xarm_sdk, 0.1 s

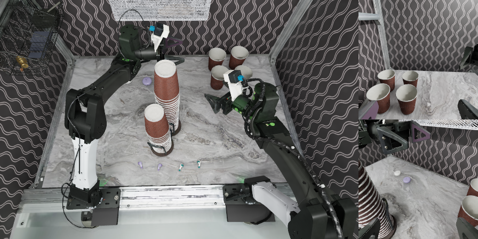R 339 -171 263, 74 61 -28, 62 -78 -5, 89. L 492 -44 298, 4 -100 -1, -100 -4 3, 89. Camera -46 -25 830, 43 -1 -90, -2 -100 0
right.set_servo_cartesian([338.6, -170.7, 262.9, -169.0, -73.6, 28.1])
right.set_gripper_position(843)
left.set_servo_cartesian([491.7, -43.9, 297.5, 116.1, -88.2, -23.5])
left.set_gripper_position(843)

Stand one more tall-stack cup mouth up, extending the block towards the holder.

right.set_servo_cartesian([289.2, -125.2, 320.0, -163.9, -81.5, 41.0])
right.set_gripper_position(846)
left.set_servo_cartesian([491.7, -43.9, 297.5, 117.1, -88.1, -24.5])
left.set_gripper_position(850)
